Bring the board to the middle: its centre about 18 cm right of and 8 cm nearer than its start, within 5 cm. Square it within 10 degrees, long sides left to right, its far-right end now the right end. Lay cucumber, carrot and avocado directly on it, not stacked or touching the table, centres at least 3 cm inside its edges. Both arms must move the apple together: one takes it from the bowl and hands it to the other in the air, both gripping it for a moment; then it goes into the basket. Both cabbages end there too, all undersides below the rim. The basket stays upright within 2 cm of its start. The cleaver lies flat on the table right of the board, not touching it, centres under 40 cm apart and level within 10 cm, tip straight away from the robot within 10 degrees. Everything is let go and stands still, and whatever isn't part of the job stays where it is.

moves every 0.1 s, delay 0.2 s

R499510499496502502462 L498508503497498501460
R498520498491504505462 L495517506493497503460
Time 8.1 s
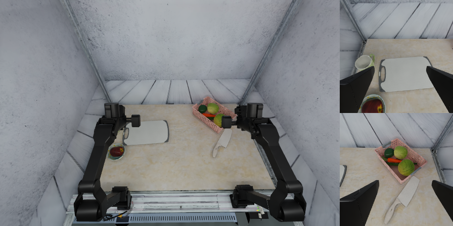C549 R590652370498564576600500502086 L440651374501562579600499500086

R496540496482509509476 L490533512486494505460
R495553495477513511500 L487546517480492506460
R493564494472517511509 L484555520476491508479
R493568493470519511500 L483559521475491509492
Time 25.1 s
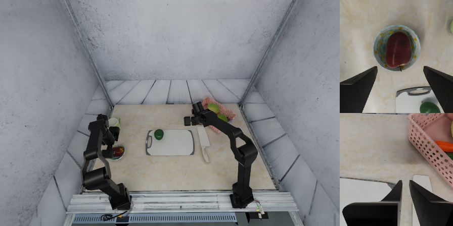C549 R550698402494584553600501509006 L417697351500600509502491600077

R563499526494492493505
R559503529494488493505
R547511534496492496505
R539517538499498499505
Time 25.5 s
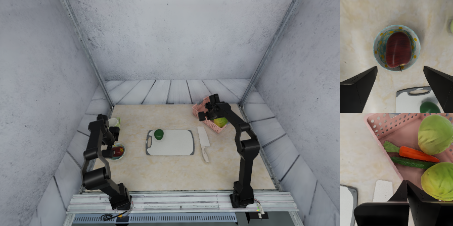C549 R576698412498589545598493517000 L417697351500600509502491600077

R531519536501500501505
R530518532502500500505
R530515527504500500505
R527513523504500500505
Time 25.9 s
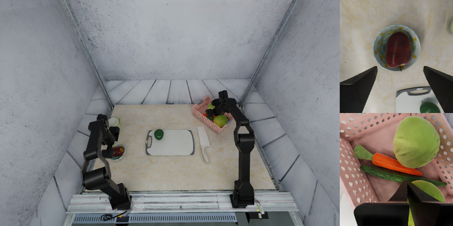C549 R592706426498590543597492522000 L417697351500600509502491600077

R514508521506499500505
R502502521508498500505
R490498521509497500505
R485497521510497500505
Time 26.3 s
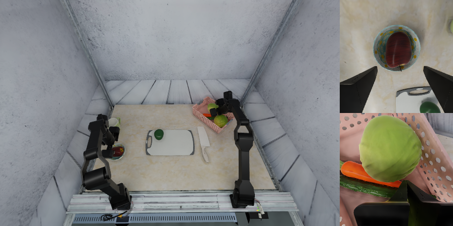C549 R600712434497588548597491522000 L417697351500600509502491600077

R485496519510497500505
R487496517508498500505
R496489503504499499505
R504481491502500499505
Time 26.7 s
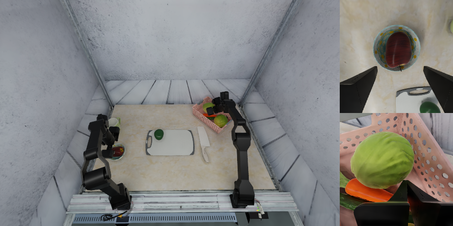C549 R594713442495582558596489525000 L417697351500600509502491600077

R502474470497497499509
R494471454492494499509
R487472441487491498506
R483473437485490497500
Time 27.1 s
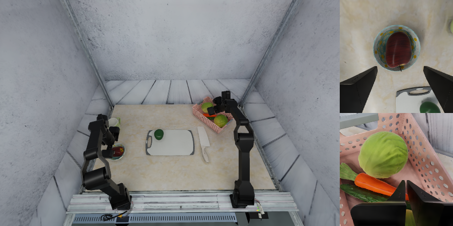C549 R594706435494583556595488528007 L417697351500600509502491600077

R486478447483490497500
R489482459482489497500
R494488475486492498500
R497492485491495498500
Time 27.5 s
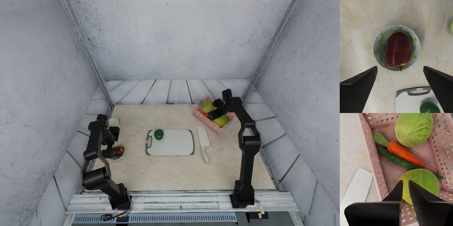C549 R588696413490593535590493543010 L417697351500600509502491600077

R499495495497498499500
R500497498
R501498501
R501498501
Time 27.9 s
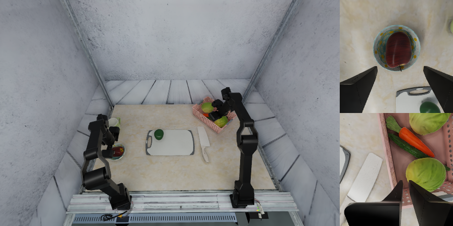C549 R586694407490597523587498550010 L417697351500600509502491600077

R500497501
R500498501
R501498501
R501498501
hold
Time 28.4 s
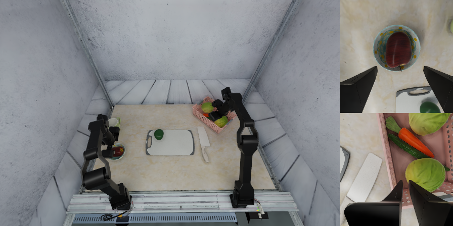C549 R586693407490597523587497550010 L417697351500600509502491600077

hold
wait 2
R499504499498503499500
R498510498496505498500
R497522500495505498500
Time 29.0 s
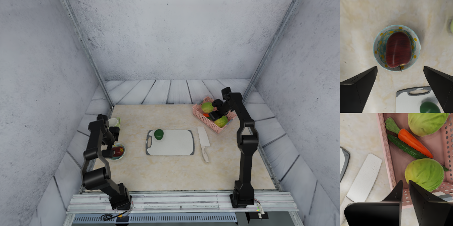C549 R587693407490597523587497550010 L417697351500600509502491600077

R497532503495505498500
R499535504495503499500
R501532505496501500500
R500523504
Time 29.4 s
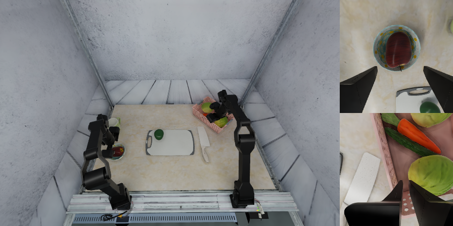C549 R586702407494598517590498544010 L417697351500600509502491600077

R500519503499500500500
R502509503499500500509
R504503503499500500509
R504499503500500500519
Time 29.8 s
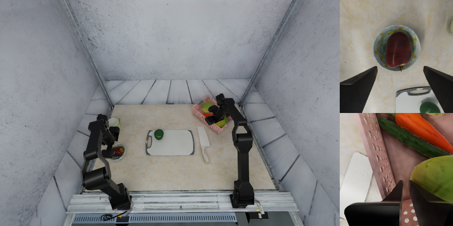C549 R586711409494599515590499544011 L417697351500600509502491600077

R505499503500500500512
R506500502500500500520
R506500502500500500510
R505500503500500500520
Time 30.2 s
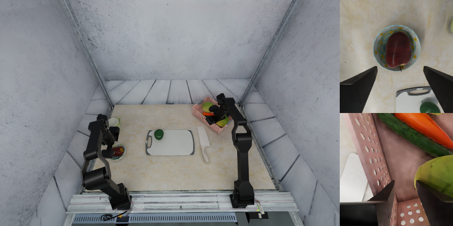C549 R588712410494599514590499543035 L417697351500600509502491600077

R504500503500500500511
R503500502500500500508
hold
hold
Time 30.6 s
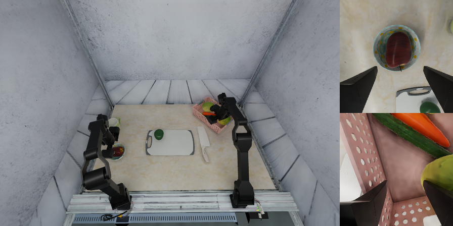C549 R590712411494599514590499543058 L417697351500600509502491600077

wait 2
R500499500500500500492
R500499500500500500492
R500491498501500500485
R500482497502500500487
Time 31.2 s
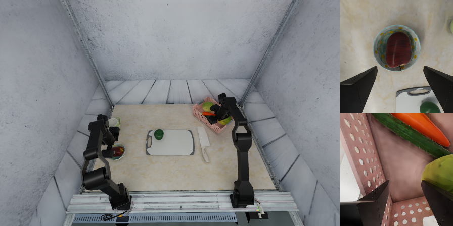C549 R590712411494599514590499543049 L417697351500600509502491600077

R500472496504504501500
R499466497506508501513
R499475508508523503506
R500488519510535505505
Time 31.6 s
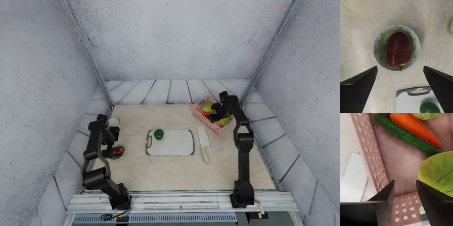C549 R590704410494598518591498541035 L417697351500600509502491600077

R498496524511540509500
R499496525511539511500
R500495523511538512500
R499495520512538513500
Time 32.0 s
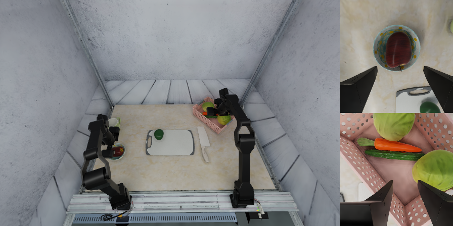C549 R589699417499594533600503496040 L417697351500600509502491600077

R499497516512537515500
R498497513513536517500
R499496510512533517500
R500498508510529516500
